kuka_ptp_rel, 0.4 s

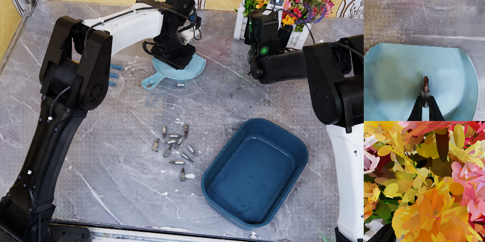R joints 21 138 86 33 34 11, 609 -178 93, 93 -25 -26, -26 -97 0, 67. L joints -25 143 118 -47 2 4, 502 65 20, 28 -16 -95, -49 -87 0, 10. Camera -118 -4 726, 52 5 -85, 9 -100 -1

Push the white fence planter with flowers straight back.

R: PTP_REL {A1 -0.06, A2 -0.17, A3 0.02, A4 -0.19, A5 -0.05, A6 -0.01}
R: GRIP(67.3)
L: PTP_REL {A1 -0.02, A2 -0.11, A3 -0.10, A4 -0.05, A5 -0.01, A6 -0.01}
L: GRIP(0.0)
